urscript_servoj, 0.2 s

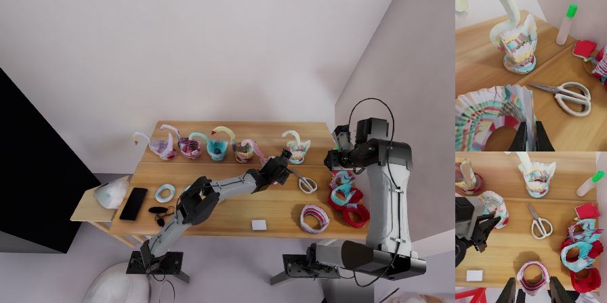R joints -12 78 101 -83 -7 -12, 283 -347 332, 51 2 -86, 4 -100 0, 36. L joints -58 137 112 -5 -12 -12, 381 -238 138, 62 -61 -50, -67 -74 8, 12. Camera -120 24 881, 63 1 -78, 2 -100 1
servoj([-0.2077, 1.3560, 1.7555, -1.4511, -0.1238, -0.2117]) # right
rq_move(155) # right
servoj([-1.0139, 2.3988, 1.9501, -0.0837, -0.2029, -0.2061]) # left
rq_move(223) # left

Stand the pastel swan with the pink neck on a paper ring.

rq_move(153) # right
servoj([-1.0143, 2.4041, 1.9495, -0.0841, -0.2050, -0.2054]) # left
rq_move(228) # left
